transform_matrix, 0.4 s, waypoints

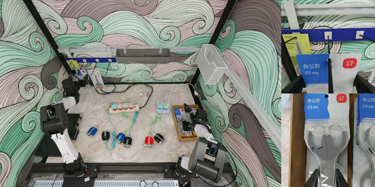R 275 -388 55, 44 5 -89, 8 -100 -2, 29. L 604 406 253, 100 -1 0, -1 -100 -3, 84. Camera -108 -69 883, 64 1 -77, 0 -100 -1
right matrix: 0.892 0.079 0.444 0.275 0.062 -0.997 0.054 -0.388 0.447 -0.021 -0.894 0.055; gripper: 0.029
left matrix: -0.005 -0.007 1.000 0.604 -0.026 -1.000 -0.007 0.406 1.000 -0.026 0.004 0.253; gripper: 0.084

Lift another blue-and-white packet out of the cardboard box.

right gripper: 0.023
left matrix: -0.010 -0.013 1.000 0.609 -0.025 -1.000 -0.014 0.406 1.000 -0.025 0.010 0.251; gripper: 0.079
